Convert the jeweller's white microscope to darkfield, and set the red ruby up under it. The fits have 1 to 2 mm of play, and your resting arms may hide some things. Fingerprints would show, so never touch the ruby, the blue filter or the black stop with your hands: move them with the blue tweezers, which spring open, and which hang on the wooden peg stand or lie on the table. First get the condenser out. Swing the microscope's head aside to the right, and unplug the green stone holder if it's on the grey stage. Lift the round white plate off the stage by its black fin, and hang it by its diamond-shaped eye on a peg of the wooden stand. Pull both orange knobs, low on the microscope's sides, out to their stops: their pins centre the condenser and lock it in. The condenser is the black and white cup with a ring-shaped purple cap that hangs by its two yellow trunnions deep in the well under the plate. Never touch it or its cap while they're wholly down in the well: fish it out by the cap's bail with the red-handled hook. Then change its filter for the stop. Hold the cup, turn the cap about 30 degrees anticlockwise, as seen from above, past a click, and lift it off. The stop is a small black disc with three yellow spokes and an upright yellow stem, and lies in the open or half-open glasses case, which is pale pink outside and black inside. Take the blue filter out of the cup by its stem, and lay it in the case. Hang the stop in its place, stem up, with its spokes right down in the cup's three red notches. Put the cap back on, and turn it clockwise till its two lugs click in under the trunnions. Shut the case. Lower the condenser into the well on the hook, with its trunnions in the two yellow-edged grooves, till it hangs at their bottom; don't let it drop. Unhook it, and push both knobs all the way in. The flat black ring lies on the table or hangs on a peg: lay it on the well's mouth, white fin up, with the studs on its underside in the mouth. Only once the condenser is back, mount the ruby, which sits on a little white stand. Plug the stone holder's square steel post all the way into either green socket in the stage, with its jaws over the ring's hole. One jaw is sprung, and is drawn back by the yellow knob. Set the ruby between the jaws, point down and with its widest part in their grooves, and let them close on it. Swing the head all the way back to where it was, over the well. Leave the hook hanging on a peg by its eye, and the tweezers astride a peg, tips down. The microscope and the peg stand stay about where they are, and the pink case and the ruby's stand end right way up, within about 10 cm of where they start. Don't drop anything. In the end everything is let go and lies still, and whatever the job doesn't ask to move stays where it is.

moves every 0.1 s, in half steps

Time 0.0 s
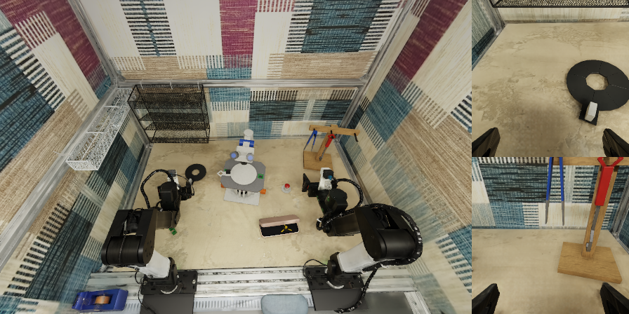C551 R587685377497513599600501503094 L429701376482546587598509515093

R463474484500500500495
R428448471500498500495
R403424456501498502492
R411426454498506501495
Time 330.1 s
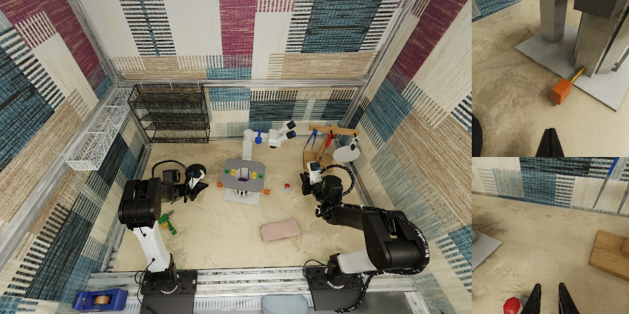C551 R575690381474534590596498528016 L465710378580542544549499413000

R442536455496472497494 L496500506
R431550445495468498500
R448546452495474498500
R449550454493474499500
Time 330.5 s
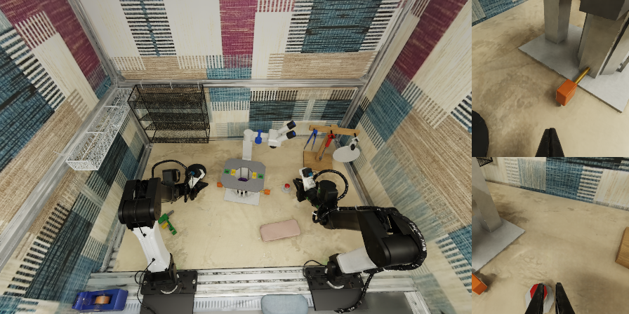C551 R567695375463536585591498541012 L465709379579542545550500413000

R444548454495474498500 L500502496
R435554449492470497500 L501502497
R449548454492476497500
R458538460495480498495
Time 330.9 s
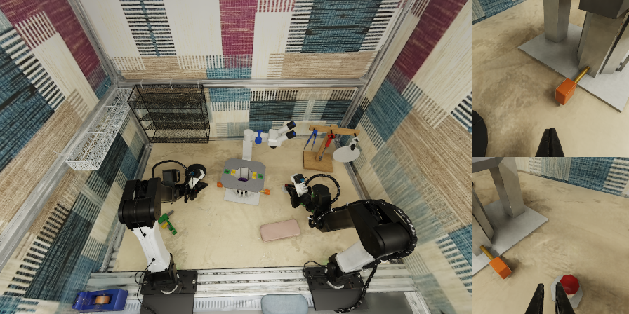C551 R558702371453540579586499551010 L465710379579542545550500413000

R465534464497482499495
R466536463496482500493
R472534465495484498500
R476526469496488500500
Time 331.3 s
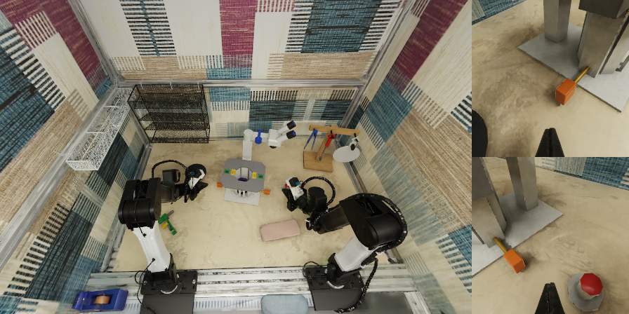C551 R553706369448541575582499557000 L465710379579542545550500413000

R479524470497488499500
R483526470496490500500
R485526469495490498500
R483522470495490498500
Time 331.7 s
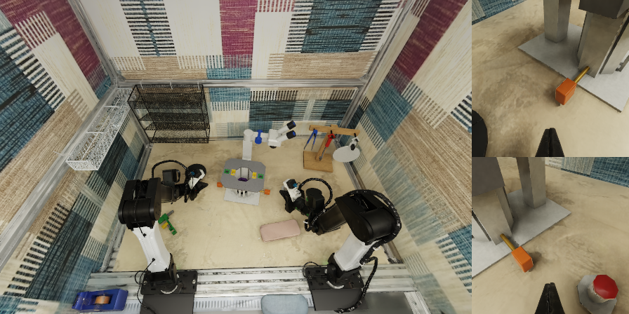C551 R551707367445541573580499560000 L465710379579542545550500413000

R483522470495490498500
R489522472495492498500
R494520474493494499500
R498516477496496500500
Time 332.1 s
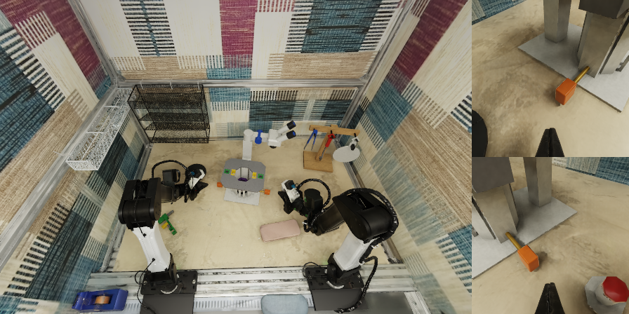C551 R549708367444541572579499562000 L465710379579542545550500413000

R498514477496496500500
R498516477495496498500
R499516476493496499500
R499514480493496499500
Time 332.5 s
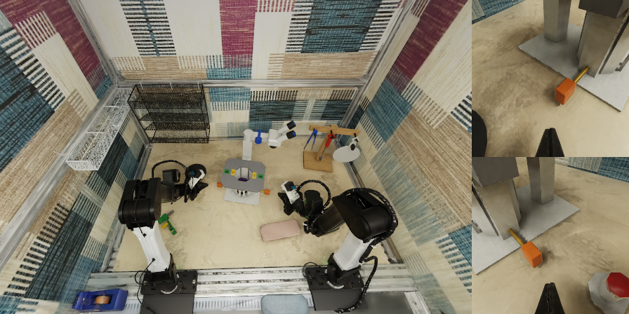C551 R549709365443542571578500562000 L465710379579542545550500413000

R498508487
R499504494
R500504496
R501502497
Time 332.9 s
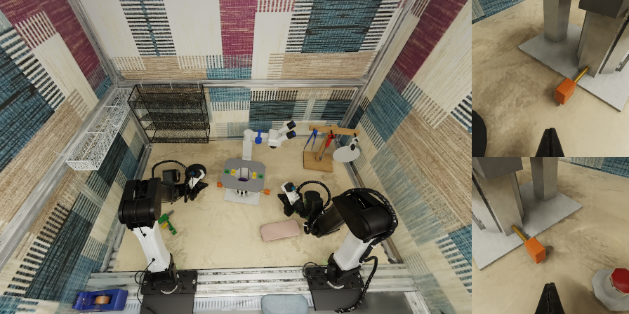C551 R549710364443543570578501563000 L465710379579542545550500413000

hold
hold
hold
R501496502
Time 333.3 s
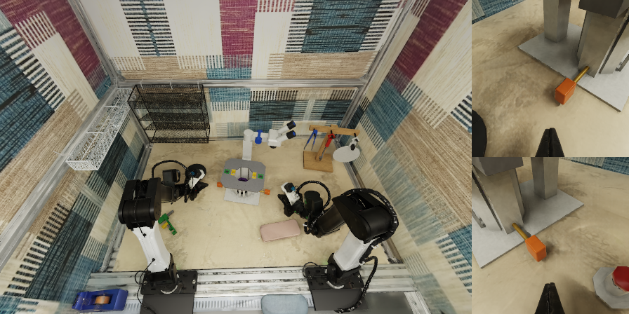C551 R549710364443543570578501563000 L465710379579542545550500413000

hold
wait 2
R490506512 L514506506
R479512521 L528512511
R474516528 L533516517
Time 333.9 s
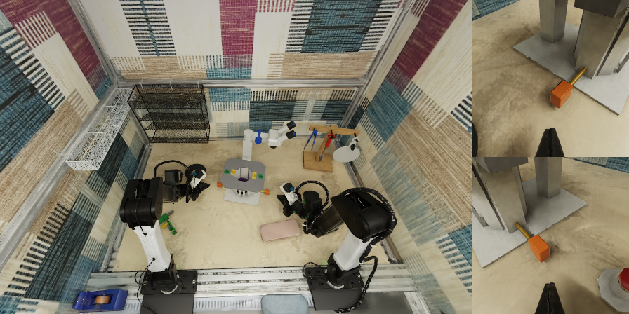C551 R547712364442544568576501565000 L468711378580542543548498412000

R475514536504502500500 L528516522
R483506537507504501500 L518508527507494501500
R488502535508506503500 L512502530507494501500
R490500534506506504500 L510498529510494502500
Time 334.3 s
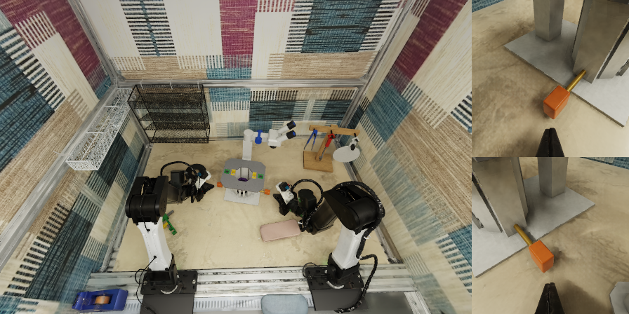C551 R544714367441544567575501566000 L472714379580543542548497412000

R489502532505506502500 L510498529507496501500
R492500529504506503500 L505496524507496501500
R495498522504506503500 L502494521507496501500
R491500518504506503500 L505494515507496501500
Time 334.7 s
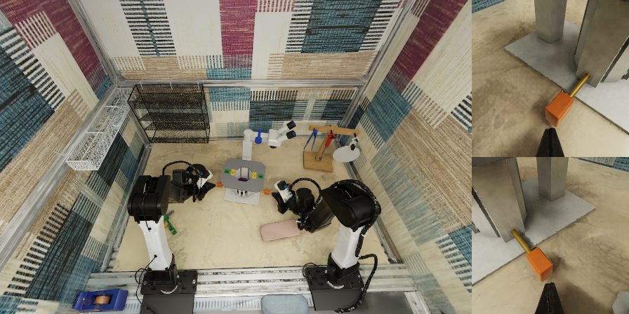C551 R543714368441544568575500566000 L473715381580542543549497413000

R485500519503506501500 L513494514507496501500
R478500519503506501500 L519496511505496502500
R477498522501508502500 L521498507505496502500
R481502520499508503500 L518500505
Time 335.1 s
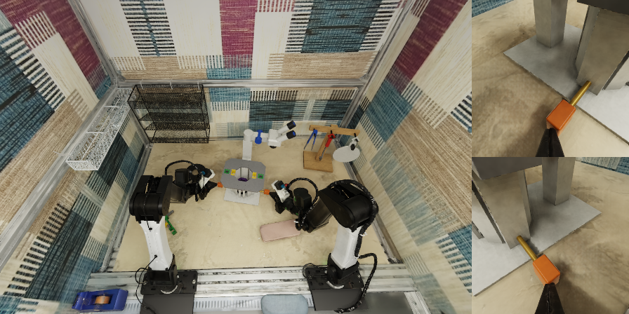C551 R539714369441543568575499566000 L476714382579542544549499413000

R482504522499508503500 L521498501
R484504521501508502500 L519500498
R485504520501508502500 L519500498
R485504519501508502500 L519500498
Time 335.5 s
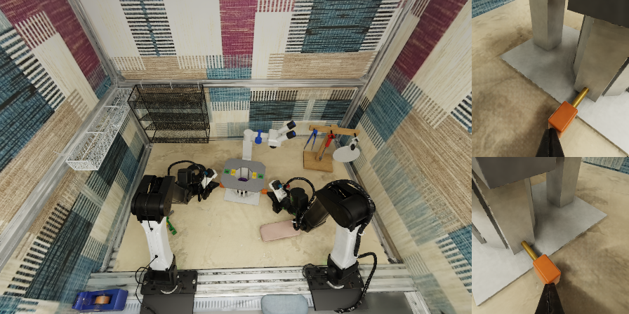C551 R537714369440543568575500566000 L479714382579542545550499413000

R485502520501508502500 L519500498
R488502521501506502500 L513500498
R494500521501506502500 L510500497
R498500519501506502500 L505500497
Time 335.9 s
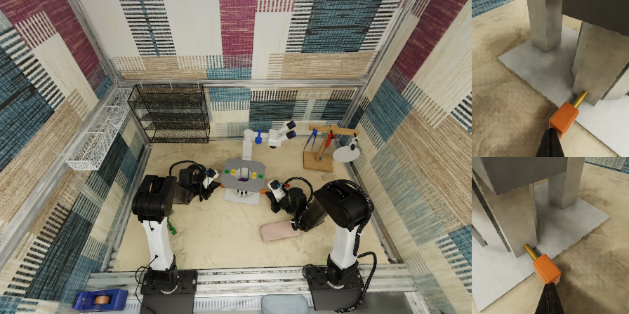C551 R535714369441543568575500566000 L480714382578543545550499413000

R498500519501506502500 L505500497
R498500519501506502500 L505500497
R498500519501506502500 L505500497
R497500517501506502500 L505500497
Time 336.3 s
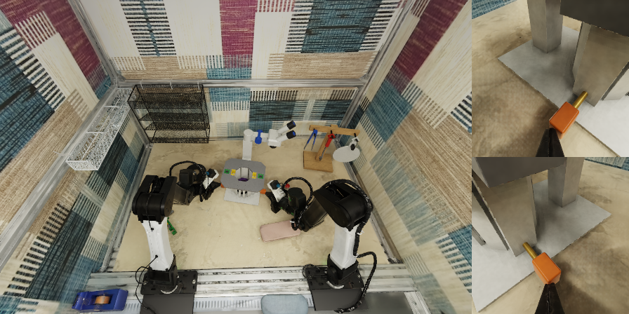C551 R535715369441544568576501566000 L480714382578542546551500414000

R497494517504506503500 L505500497
R497490517505504502500 L505500497
R496486515506504504500 L505500497
R495486513506502504500 L505500497
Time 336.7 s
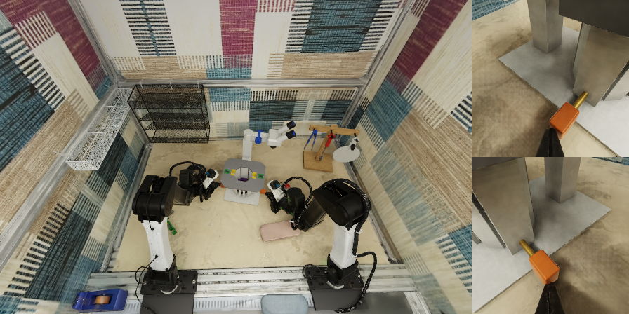C551 R536716370442545568576502564000 L480714382578542547551501414000

R495484513506502504500 L505500497
R495484513508502503500 L503500496
R495484513508502503500 L503500496
R495484513508502503500 L503500496
R495482513508502503500 L505500496
R495482513508500503500 L503500496
R495482513508500503500 L503500496
R495482513508500503500 L503500496
R494482514508500503500 L503500496
R494482514508500503500 L503500496
R495482513508500503500 L504500498
R495482513508500503500 L504500498
R494482514508500503500
R495482513508500503500 L503500496
R495482513508500503500
R504482507507500501500 L489498496
R514484502505500502500 L478496495
R524476495507500501500 L466490490
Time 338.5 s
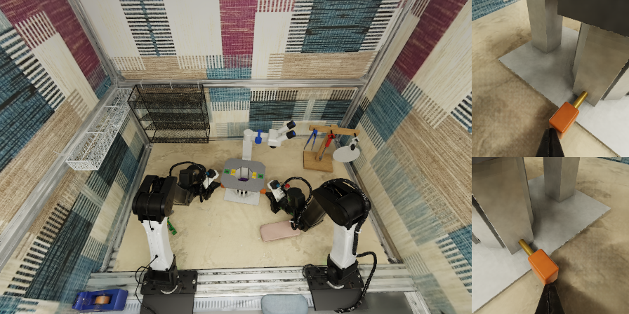C551 R536717370443546568577502564000 L480714381578542546550501413000

R529470486508500503500 L455486486
R528470480508500503500 L453482490
R523476469505496502500 L452474497
R517482467503494501500 L452468506506494504500
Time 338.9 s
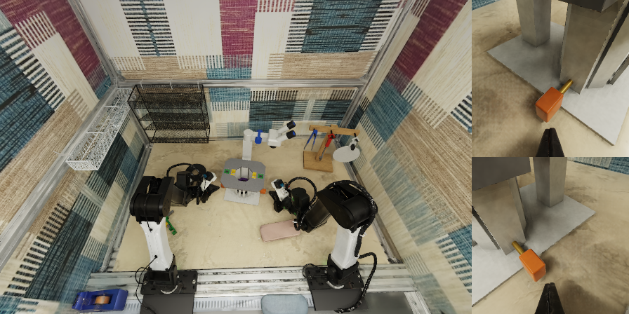C551 R540713370444543571579501562000 L478714377581542541546496411000

R517484467502494499500 L453468508507492505500
R518486469 L453472508507490505500
R517492467499494498500 L453476508505490506500
R518500464496494497500 L453476508504490505500
